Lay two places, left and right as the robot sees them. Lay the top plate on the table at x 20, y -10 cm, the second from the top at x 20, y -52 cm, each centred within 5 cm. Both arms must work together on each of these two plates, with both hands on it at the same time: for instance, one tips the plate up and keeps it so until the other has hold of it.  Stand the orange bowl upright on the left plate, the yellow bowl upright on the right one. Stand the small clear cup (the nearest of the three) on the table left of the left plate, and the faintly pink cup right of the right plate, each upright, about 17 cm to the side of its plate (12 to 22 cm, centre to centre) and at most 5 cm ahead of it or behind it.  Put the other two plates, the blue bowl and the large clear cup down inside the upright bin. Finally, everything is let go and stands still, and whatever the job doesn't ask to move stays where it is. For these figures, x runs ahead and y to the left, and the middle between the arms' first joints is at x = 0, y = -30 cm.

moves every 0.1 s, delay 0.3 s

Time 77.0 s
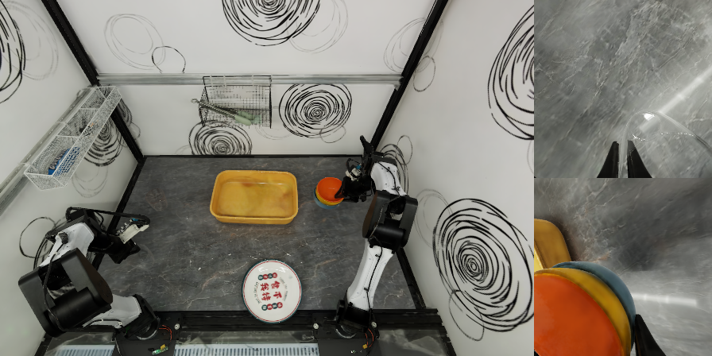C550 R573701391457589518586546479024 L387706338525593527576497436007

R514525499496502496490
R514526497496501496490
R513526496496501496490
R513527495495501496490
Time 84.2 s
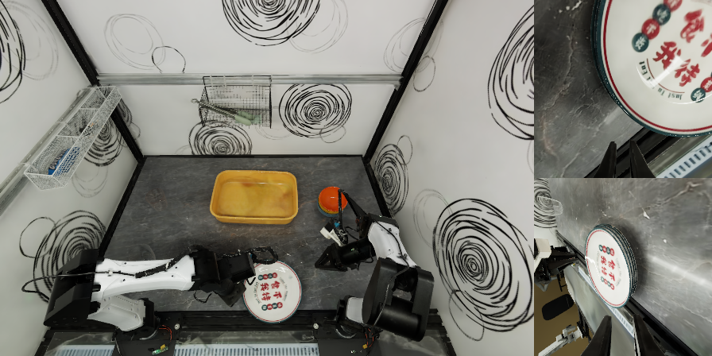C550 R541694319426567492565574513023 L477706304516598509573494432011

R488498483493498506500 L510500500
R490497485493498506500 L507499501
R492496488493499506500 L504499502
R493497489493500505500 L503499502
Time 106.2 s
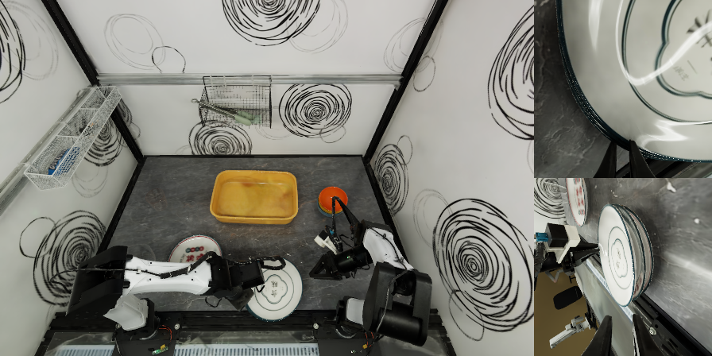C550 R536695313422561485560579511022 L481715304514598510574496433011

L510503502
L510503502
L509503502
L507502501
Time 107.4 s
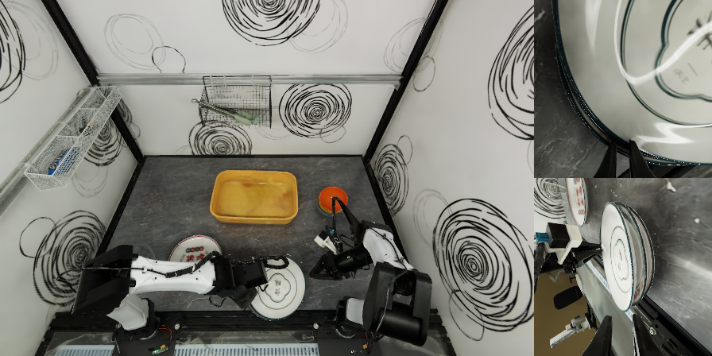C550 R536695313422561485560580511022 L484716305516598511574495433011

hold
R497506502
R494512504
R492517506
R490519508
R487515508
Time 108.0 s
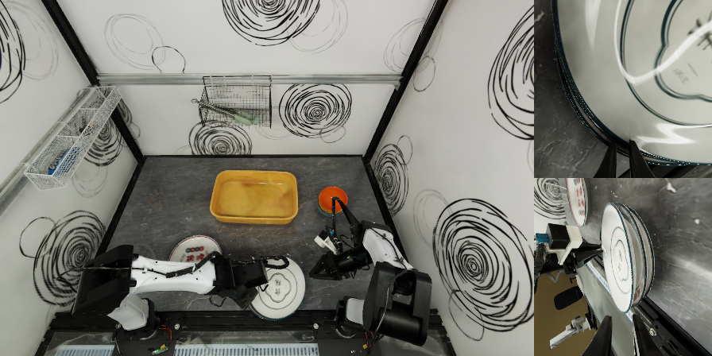C550 R536696313421560485559580510022 L484716305517598511574495433011

R484510507
R487505506502502499500
R488503506502503499500
R490503506502503500500
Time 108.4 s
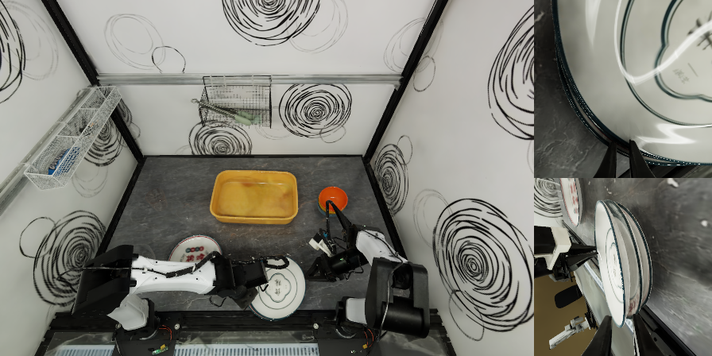C550 R532701313422560483559580510022 L484716305517598511574495433011

R490504504
R491504504
R491503505
R493502505503502500500
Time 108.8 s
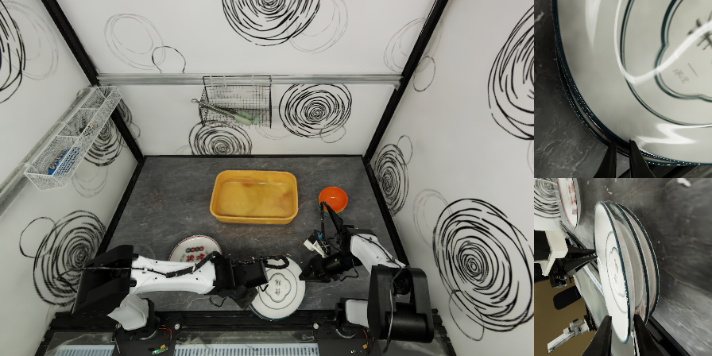C550 R529702313422561484560580510022 L484716305517598511574495433011

R495500506503502500500
R497499505
R498498505
R498498504
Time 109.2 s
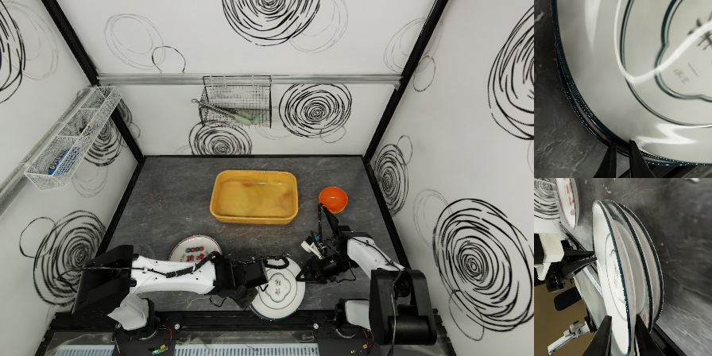C550 R527704312422561484560579509022 L484716305517598511574495433011

R498498504502500500478
R499499503502500500478
R499499502501500500493
R497496501501500503495
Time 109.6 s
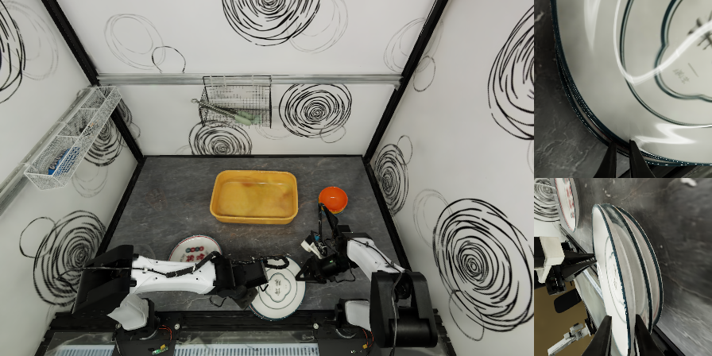C550 R526704313422561486560579509008 L484716305516598511574495433011

R497495501500500503495
R497495501500500503495
R497498501500500503495
R497501501500500503495
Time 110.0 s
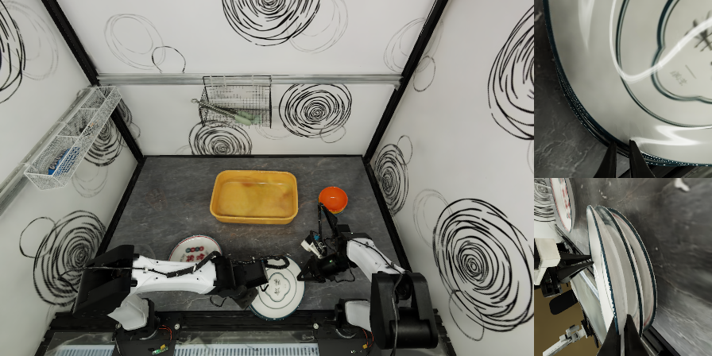C550 R527705313424563486562578510006 L485716305517598511574495433011

R497501501
R497500501
R497500501
R497500501
R497500501500500503495
R497500501500500503495
R497499500
R497498500
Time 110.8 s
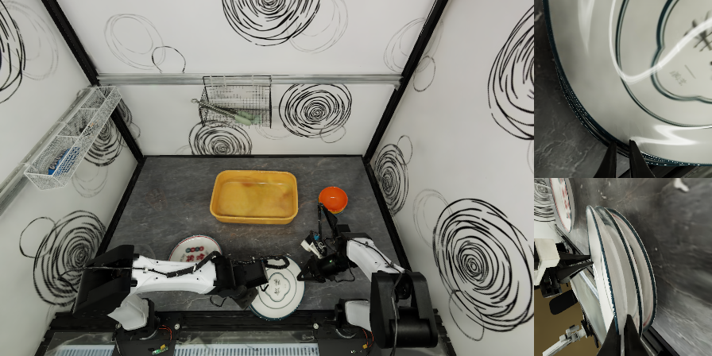C550 R527705314424563486562578510006 L484716305517598511574495433011

R497497500
R497497500
R498497500
R498497500
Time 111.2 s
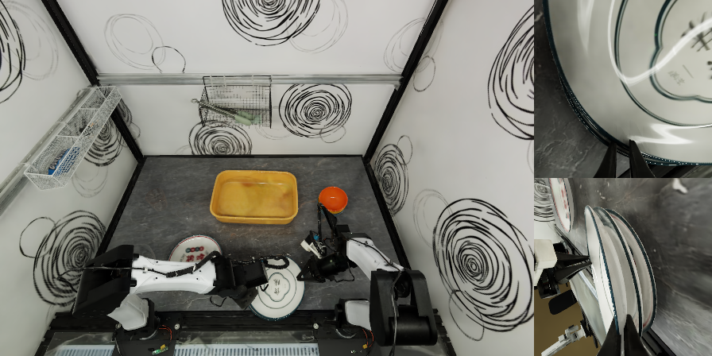C550 R527706314424563486562578510006 L484716305517598511574495433011

R498497499
R498497499
R498497499
R498497499 L492492498
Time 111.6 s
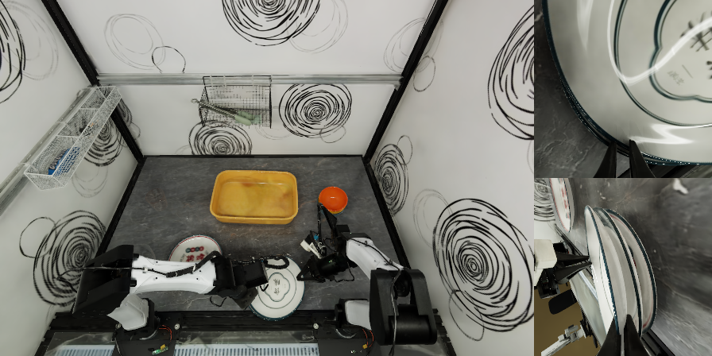C550 R527706314424563486562578511006 L484716305516598511574495433011

R498497499 L486483497
R498497499 L479475496
R499497500 L473469495
L471473496497496499500
R504503499500500496496 L469479497495494497500
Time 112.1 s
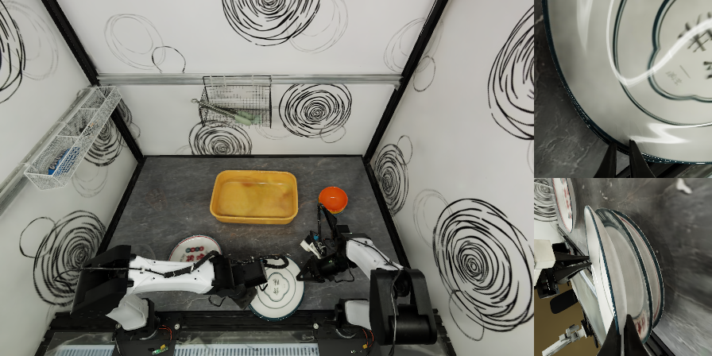C550 R526705314421560486559580510006 L483713304518598511574494433011

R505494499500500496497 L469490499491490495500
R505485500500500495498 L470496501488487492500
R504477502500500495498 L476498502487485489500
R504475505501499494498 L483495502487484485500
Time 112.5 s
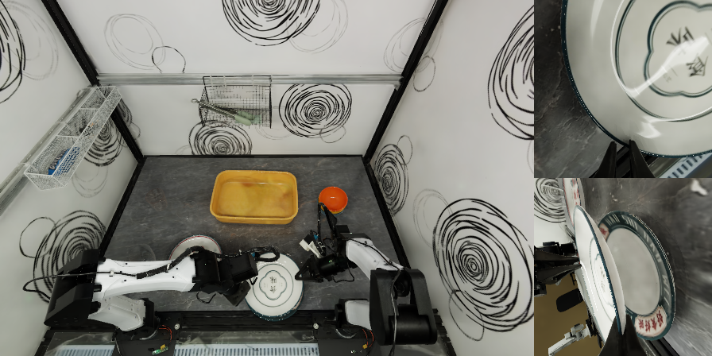C550 R525703313419558486557582509003 L479705305525596509576486436011

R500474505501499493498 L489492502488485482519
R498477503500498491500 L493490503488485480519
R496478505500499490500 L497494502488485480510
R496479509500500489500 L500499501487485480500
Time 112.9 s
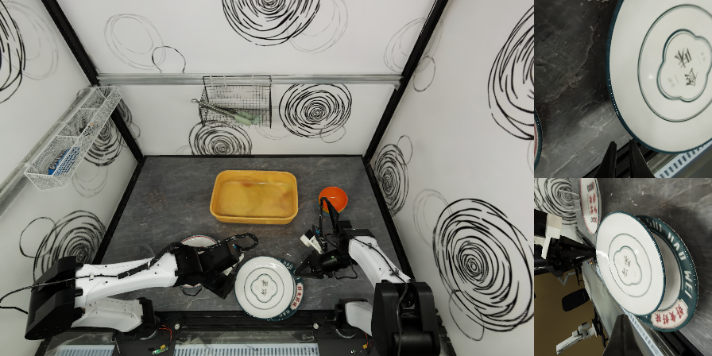C550 R523692315417554487553584509000 L471707307534594502583471452019

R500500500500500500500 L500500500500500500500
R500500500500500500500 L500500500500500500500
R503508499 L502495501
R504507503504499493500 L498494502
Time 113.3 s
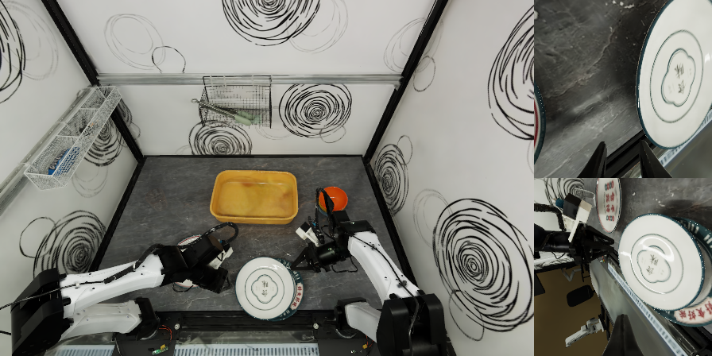C550 R519683315416552485551586510000 L468708309546589498583456467029

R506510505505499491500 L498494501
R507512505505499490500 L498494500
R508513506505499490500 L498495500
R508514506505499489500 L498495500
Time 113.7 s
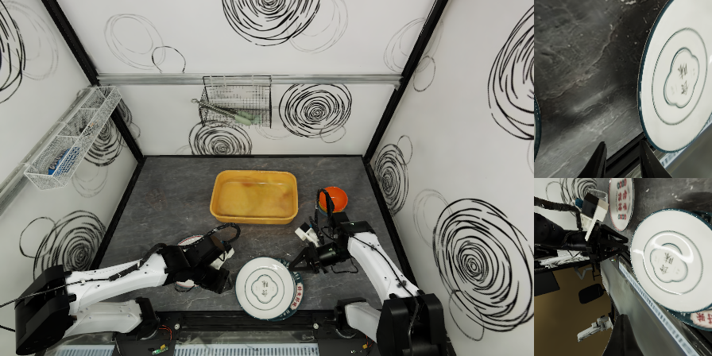C550 R517680313412544484544590505000 L469709308545589497583457466029

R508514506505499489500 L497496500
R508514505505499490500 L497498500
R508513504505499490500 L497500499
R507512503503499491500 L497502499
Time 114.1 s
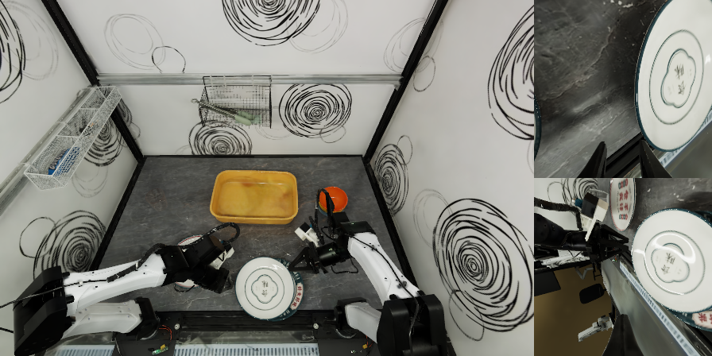C550 R517680314412545484544590506000 L470708309547588499583456465029

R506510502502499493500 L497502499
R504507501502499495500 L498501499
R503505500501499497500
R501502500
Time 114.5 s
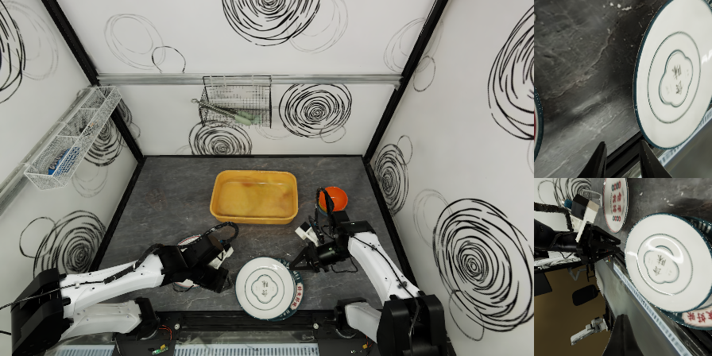C550 R519682315415550485549586509000 L469707309547588499583456466029

hold
hold
hold
hold
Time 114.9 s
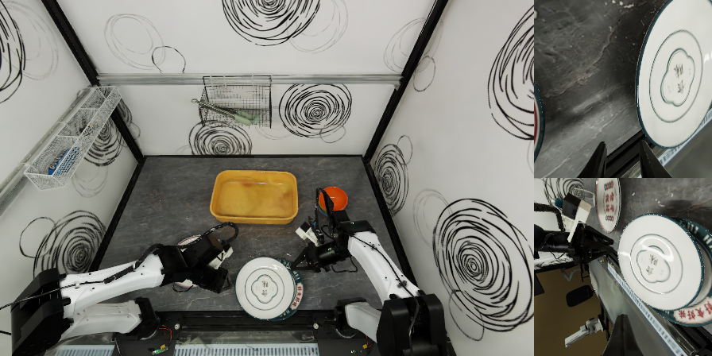C550 R519684315417553485552585510000 L469708308546589498583456466029

R510508502501500497526 L502499501497496495500
R521517505502500493526 L504498501494491490500
R527522505502500491518 L507497501491488485500
R527522502502498490500 L512493501489487481500
R522519498502497491500 L515490502489487479500
R518516496501497492500 L517489502489487478500
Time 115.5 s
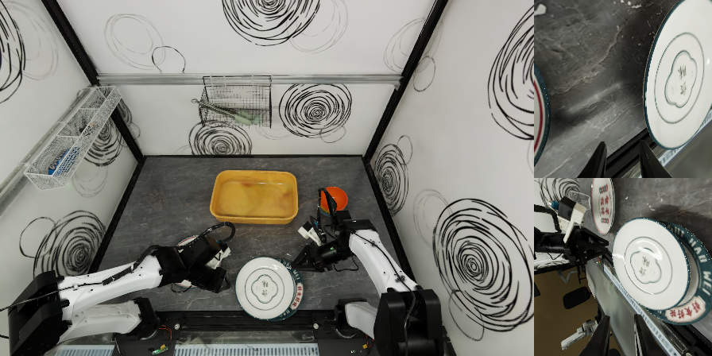C550 R524687317419557487556582510026 L467709309550587499583452474029

R514513495500497494500 L519488502489488479500
R512512494499498495500 L520488502490489479500
R508509494498498497500 L523493503493492484500
R504506493497499498500 L526497503497496488500
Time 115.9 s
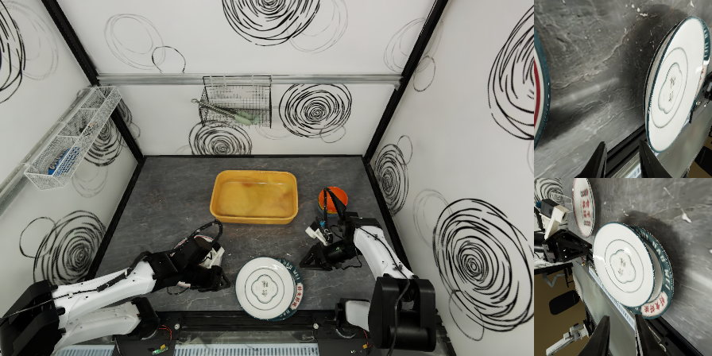C550 R530692319424564489562577514026 L469709309563578499577437492029

R501504492496499499500 L526499504499499491500
R500502492496499499500 L525501503500500493500
R500502492496500500500 L520500504501500494500
R500502492496500500500 L518500503501500495500
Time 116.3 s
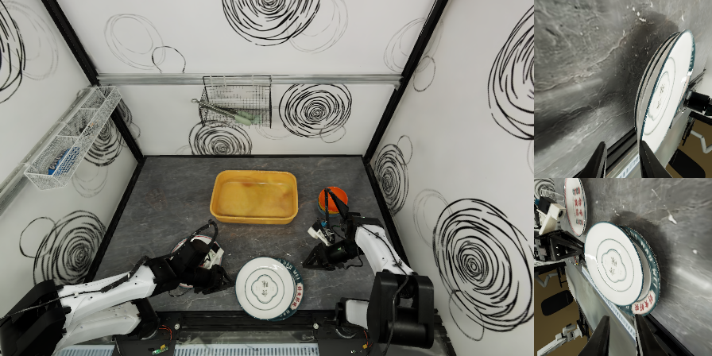C550 R532694320425566489564575516026 L473711309570572499572430502029

R500502493496500500500 L513498504502500496500
R500502493497500500500 L510497503502500496500
R500502495 L508496503502500496500
R500502496 L507496502501500497500
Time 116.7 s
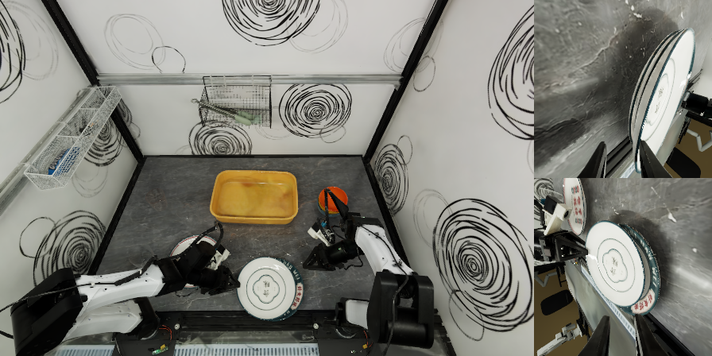C550 R532694319426566488564575516026 L477712309571570498570429502029

L506497501
L506497501
L505497501
L504498501
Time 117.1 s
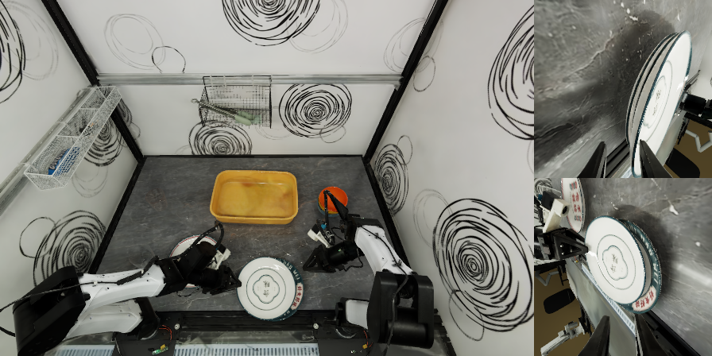C550 R532694318426566487564575514026 L477712309572569499569428502029

L503498501501500499470
L502499501500500499470
L501499500500500500489
L496504499
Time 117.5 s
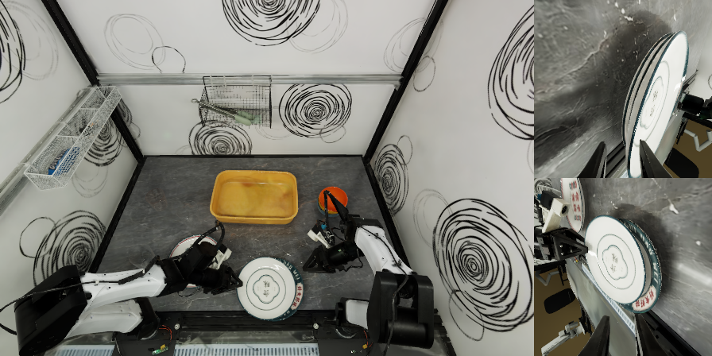C550 R532694317426566487564576514026 L479712310573568499568427502010

L496504499499499503500
L496504499499500503500
L496497499499500499497
L497490500499500496497
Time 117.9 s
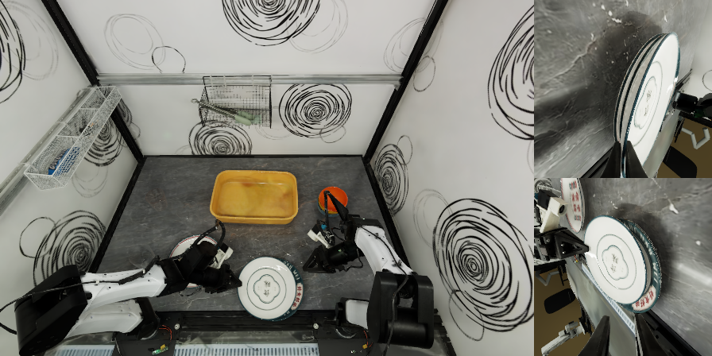C550 R532694317426566487564575514026 L480710310575566500566425501003

L497486500499500494497
L499487500499501494497
L503484499500502491497
L506481499501502490497
L507478500502502488497
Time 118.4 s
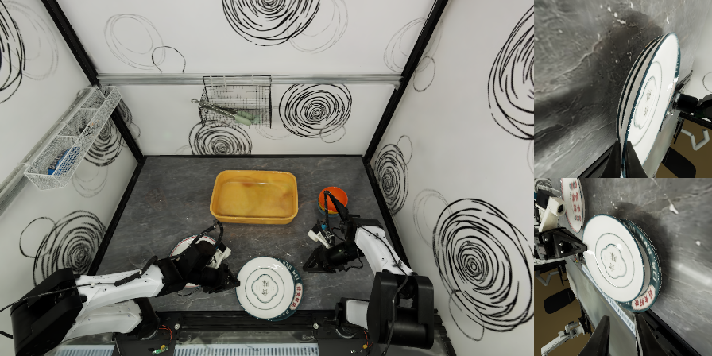C550 R532694317426566487564575514026 L478710310574567500567426503003

L508475501502503487497
L508475501502503486497
L509474501502503486497
L509477500502503487497
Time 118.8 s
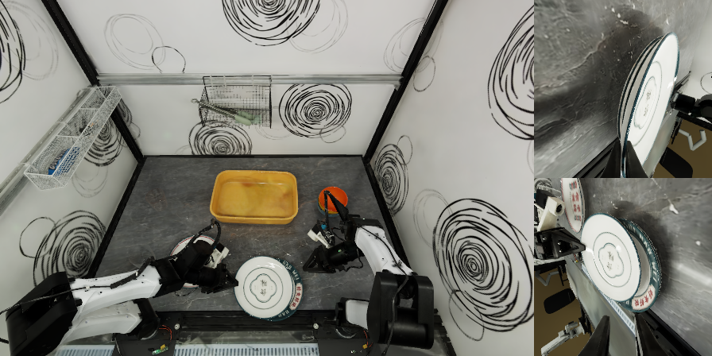C550 R532694317426566487564575514026 L477708310576565500565424504003

L510478500502504489497
L510480500503504489497
L510481501503503490497
L510481501503503490497
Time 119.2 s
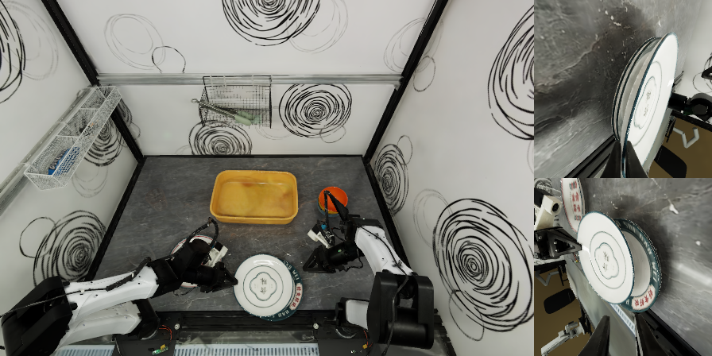C550 R532694317426566487564575514026 L477707310578563500563422505003

L509481501503503490497
L509482502504503491497
L508486503504502492497
L506491502503501495497
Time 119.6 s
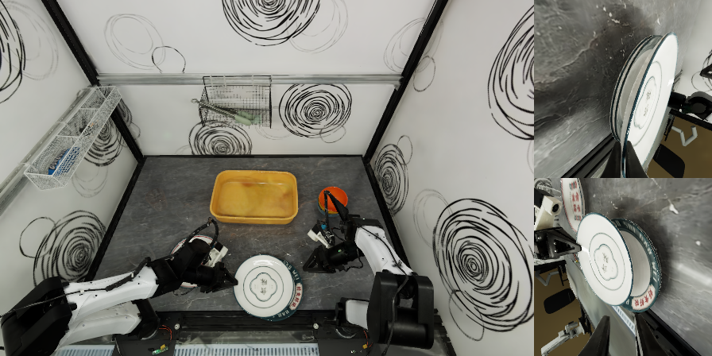C550 R532694317426566487564575514026 L477706310579561499561421505003

L503495502502501497497
L501498501
hold
hold
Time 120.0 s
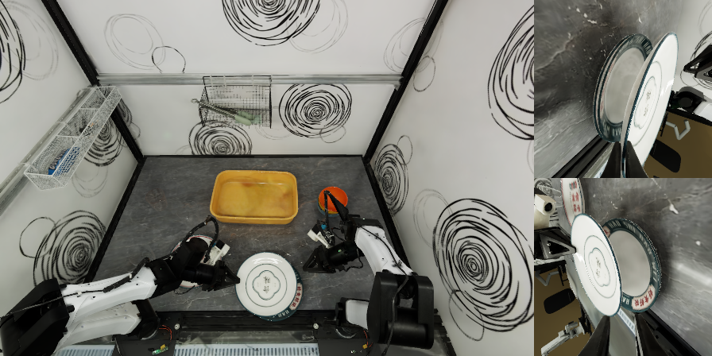C550 R532694317426566487564575514026 L479702310583556499556417502003

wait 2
R495510498
R491520497500500502500
R492519497
R489515501
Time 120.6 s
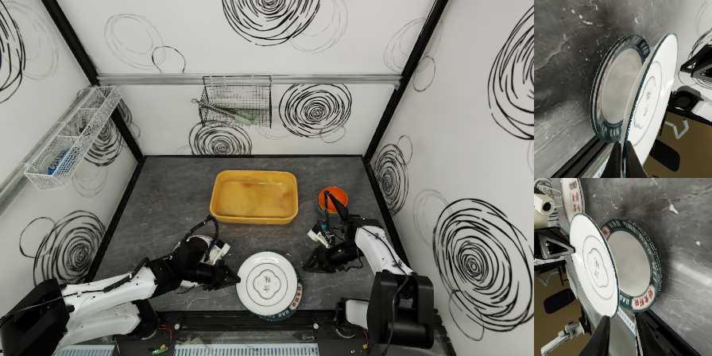C550 R532695317426566487564575514026 L479702310583555499555417502003

R486511505
R487508504500501503500
R487505504500502503500
R486503505500503503500
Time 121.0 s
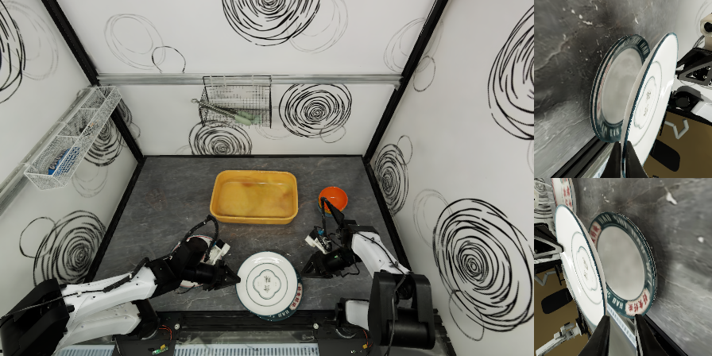C550 R530702315427566486565575515026 L479702310583555499555417501003

R486503502499502503500
R487502502499503503500
R488501504499503503500
R487501503500502504500
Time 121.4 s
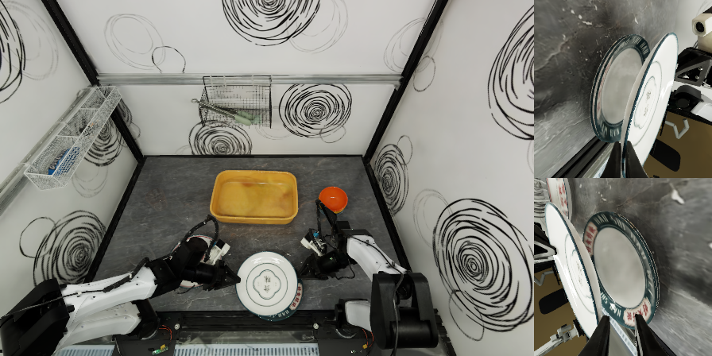C550 R527705315427567486565575515026 L479702310583555499555417501003

R487500503500502504500
R488500503500502504500
R489498503500502504500
R490496503500501504500
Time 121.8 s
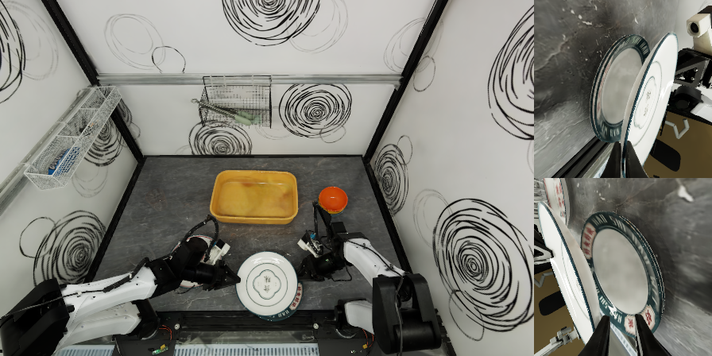C550 R525707314427567486565574514026 L479702310583555499555417501003

R492494503500500505500
R492493503500500505500
R492493502500500505500
R492493502500500505500
